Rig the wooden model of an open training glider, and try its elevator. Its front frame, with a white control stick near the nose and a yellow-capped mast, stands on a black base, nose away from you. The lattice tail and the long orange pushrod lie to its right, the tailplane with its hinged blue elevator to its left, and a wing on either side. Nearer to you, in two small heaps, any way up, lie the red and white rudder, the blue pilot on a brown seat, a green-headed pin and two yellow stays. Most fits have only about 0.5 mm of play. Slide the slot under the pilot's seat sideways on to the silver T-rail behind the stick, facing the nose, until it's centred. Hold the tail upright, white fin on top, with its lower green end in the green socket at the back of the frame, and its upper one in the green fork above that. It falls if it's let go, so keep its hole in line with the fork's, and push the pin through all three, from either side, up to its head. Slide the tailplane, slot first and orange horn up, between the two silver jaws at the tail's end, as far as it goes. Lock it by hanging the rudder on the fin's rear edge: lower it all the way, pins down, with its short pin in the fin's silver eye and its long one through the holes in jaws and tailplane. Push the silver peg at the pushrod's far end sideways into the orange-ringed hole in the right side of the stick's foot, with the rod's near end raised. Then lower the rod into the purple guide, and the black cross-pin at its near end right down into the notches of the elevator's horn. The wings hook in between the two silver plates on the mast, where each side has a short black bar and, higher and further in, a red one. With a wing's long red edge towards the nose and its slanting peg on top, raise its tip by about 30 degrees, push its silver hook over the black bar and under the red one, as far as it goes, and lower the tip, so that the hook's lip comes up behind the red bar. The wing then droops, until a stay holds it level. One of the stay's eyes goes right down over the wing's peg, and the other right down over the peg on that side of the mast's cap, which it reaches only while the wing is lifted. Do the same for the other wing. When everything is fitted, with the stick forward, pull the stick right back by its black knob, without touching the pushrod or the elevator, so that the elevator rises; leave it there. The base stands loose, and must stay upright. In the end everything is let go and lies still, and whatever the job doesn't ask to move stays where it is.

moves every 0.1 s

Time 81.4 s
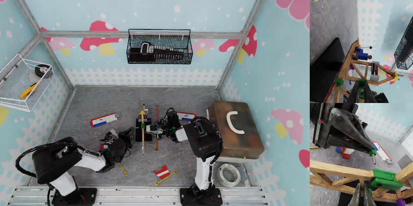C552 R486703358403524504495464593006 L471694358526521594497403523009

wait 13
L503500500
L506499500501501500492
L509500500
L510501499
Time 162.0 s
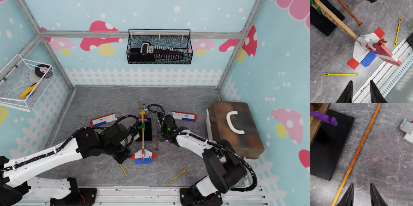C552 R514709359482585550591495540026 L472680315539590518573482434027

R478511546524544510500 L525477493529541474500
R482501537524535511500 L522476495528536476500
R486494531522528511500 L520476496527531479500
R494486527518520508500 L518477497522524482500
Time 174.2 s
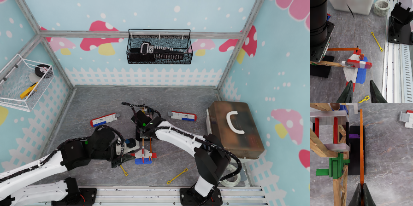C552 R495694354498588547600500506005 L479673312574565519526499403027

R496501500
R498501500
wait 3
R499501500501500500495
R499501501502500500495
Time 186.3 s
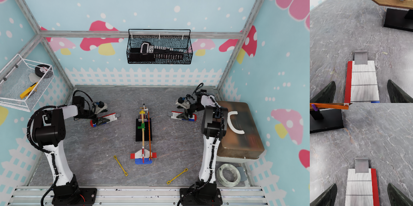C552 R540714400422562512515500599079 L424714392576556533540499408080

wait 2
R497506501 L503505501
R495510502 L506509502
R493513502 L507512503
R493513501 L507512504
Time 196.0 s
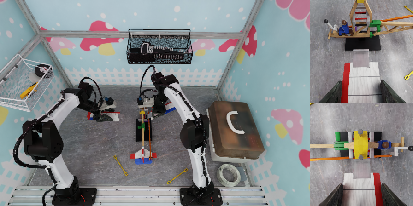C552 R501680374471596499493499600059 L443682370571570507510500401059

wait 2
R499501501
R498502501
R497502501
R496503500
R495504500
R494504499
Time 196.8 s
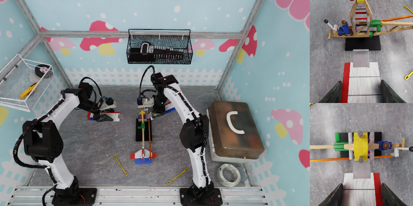C552 R500680374471596499494500600059 L443682370571570507510500401059

R495503500
R497502500
R499502500
R499502500
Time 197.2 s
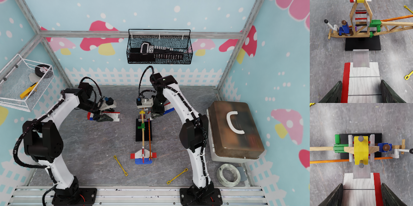C552 R499681374471596499494500600059 L443682370571570507510500401059

hold
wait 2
R498501501
R497502501
R496502501
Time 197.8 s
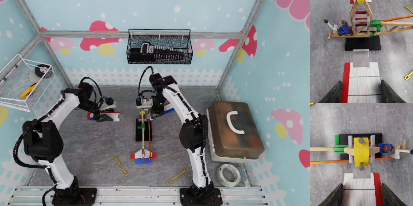C552 R499681374471596499493500600059 L443682370571570507510500401059

R496503501
R496503501
R496502501
R496503501
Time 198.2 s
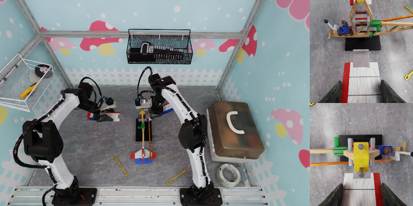C552 R498682374471596499493499600059 L443682370571570507510500401059

R496504500
R496504500
R496504500
R496504500
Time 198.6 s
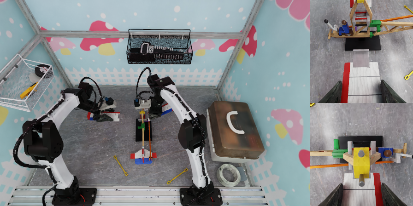C552 R497683374471596499493499600059 L443682370571570507510500401059

R496504500
R498503500
R499502500
hold
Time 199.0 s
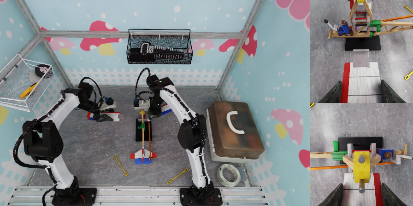C552 R496683374471596499493499600059 L443682370571570507510500401059

hold
hold
hold
R498500502500500504490
R495499505501499508490
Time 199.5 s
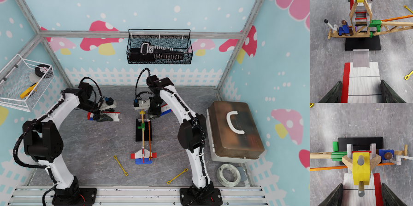C552 R495684374471596499493499600059 L443682370571570507510500401059

R495498505501499513490
R495497505501498517490
R494497504501498520490
R494497504501497521490
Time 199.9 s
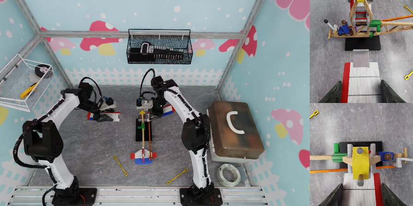C552 R496685374461592498494500600059 L443682370571570507510500401059

R495498504502498520490
R496498504502498520490
R497498503502498518490
R498498503502498516490
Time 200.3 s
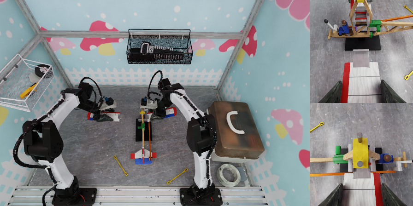C552 R497686374445583496494501600059 L443682370571570507510500401059

R498498503502498514490
R498498503502498513490
R499498503502499512490
R499498503502499512490
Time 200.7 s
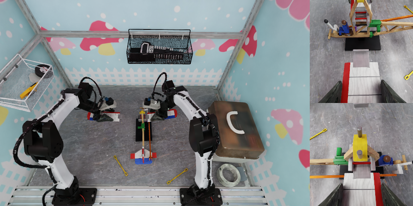C552 R497687374435576495494501600059 L443682370571570507510500401059

R499498503502499512490
R499498503502499512490
R500498503503499511490
R500498503503499511490
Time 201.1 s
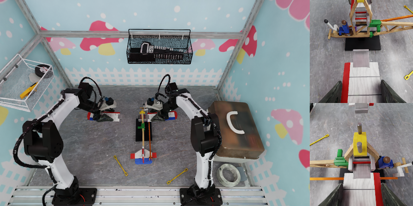C552 R497688374426567494494502600059 L443682370571570507510500401059

R500498503503499511490
R501498502503499510490
R502500502502500508490
R503502501502500505490
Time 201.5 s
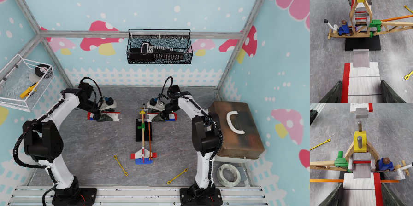C552 R497688374420559494494502600059 L443682370571570507510500401059

R503501501502501503490
R503500501
R503500501
R503500501
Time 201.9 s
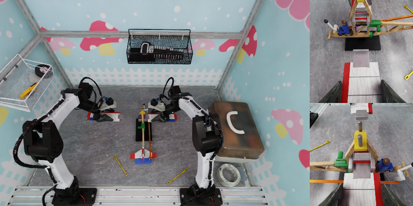C552 R497689374418557494494501600059 L443682370571570507510500401059

R503500501
R503500501
R503500501
R503500501
R503500501501501498532
R503500501501501498532
R502499501501500499521
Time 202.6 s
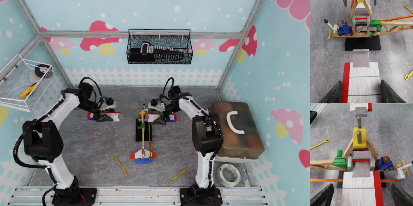C552 R498689374419558495494501600090 L443682370571570507510500401059

R501497500
R500496500
R501496500
R500496499
R500496499
R499496499
R500496500
R499496500
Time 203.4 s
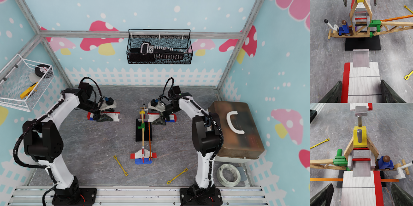C552 R498690374419559495494501600090 L443682370571570507510500401059

R499496500
R499496501
R499496501
R499496501
R499496501
R499496501
R499497500
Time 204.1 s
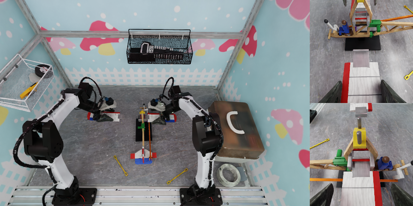C552 R498689374419559495494500600090 L443682370571570507510500401059

hold
hold
R506489501 L503498502499500504490
R512480502 L506496503498500509490
R522476484502498494460 L512491505498500517490
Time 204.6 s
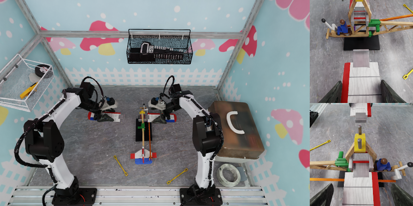C552 R499685375419558495493499600081 L445682370569573505509498400059

R531479465502496487460 L515486506498500523490
R534497440503493480460 L523484503498498527490
R534517426503491474467 L528486500498496528490
R535538422501489470477 L528495498498494524490
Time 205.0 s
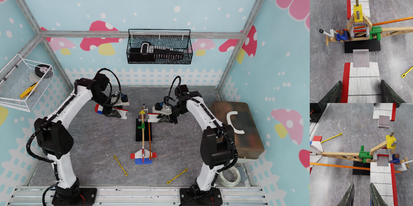C552 R508678358427569495487493599022 L457675371552586503504501400059

R535547426502488469493 L526502499498493521490
R536550430503487469500 L514508502498492516490
R538550431505487469500 L507507505500493512490
R541550435507486469500 L500504506501494508490
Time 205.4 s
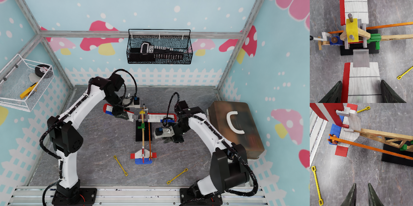C552 R516689334448585489472495596019 L464678370539592501507498400059

R543551439508485469500 L497498507502495505490
R546552446509486469500 L497496507503496503490
R548553451510486469500 L498496506503497502490
R547548462510488472500 L498496506503498502490
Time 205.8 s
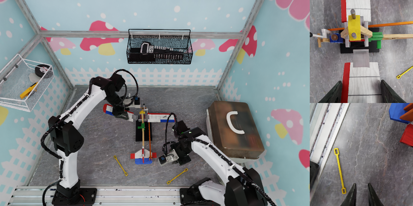C552 R527702313472596490455496589019 L464678370536593502509498400059

R544542471510490474500 L499496506503498502490
R536533484509493479500 L499496505503499501490
R530526490507494483500 L500498503
R522518497504498487500
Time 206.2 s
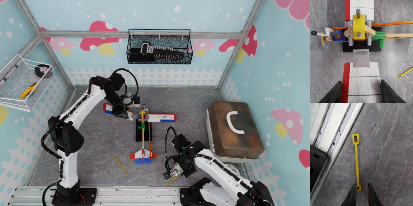C552 R535710306487599497447496585019 L463677371535594504510500401059

R516512500503499490500
R512509501501499492500
R511509499500500493500
R511509498500500493500
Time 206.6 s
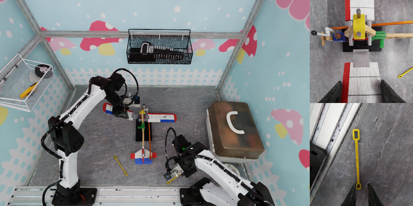C552 R536711307490599499446496584019 L463677371535594504510501401059

R511509498499500493500
R509508498499500494500
R505505499499500496500
R503502499
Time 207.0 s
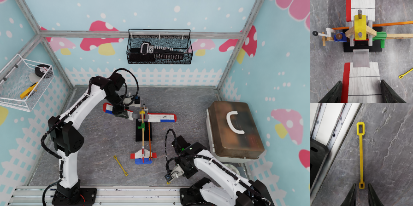C552 R538713306495600498446499584019 L463677371535593505510501401059

hold
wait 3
L502501500
L503502500
L505503500
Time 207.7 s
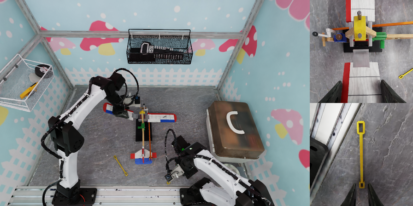C552 R538713306496600498446499584019 L464677371535593505510501401059

L506504500499500501490
L505504500
L503504501
L500503502
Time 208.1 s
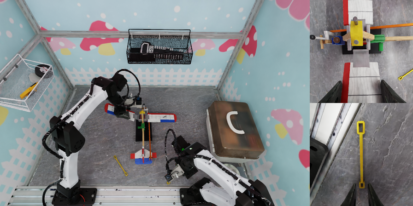C552 R538713306496600498446499584019 L465678371535594504509501400059

L499501503
L499501503
L499501503
L499501502
